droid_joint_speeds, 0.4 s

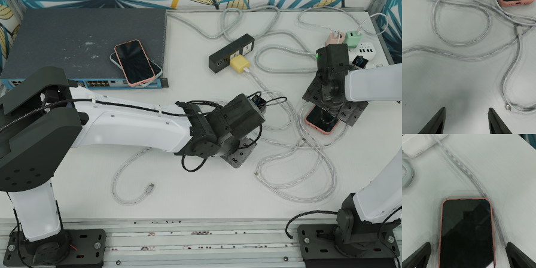R joints 4 94 42 -10 25 38, 348 -357 32, 43 -40 -81, -66 -75 2, 92. L joints -67 107 65 -16 -14 -17, 216 -88 66, 42 -38 -83, -70 -71 -2, 50. Camera -141 2 714, 51 -1 -86, -2 -100 -1

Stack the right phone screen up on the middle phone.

[0.20, -0.03, -0.36, 0.49, 0.27, -0.01, 0.00, 0.22, -0.38, -0.36, -0.12, 0.20, 0.21, 0.46]
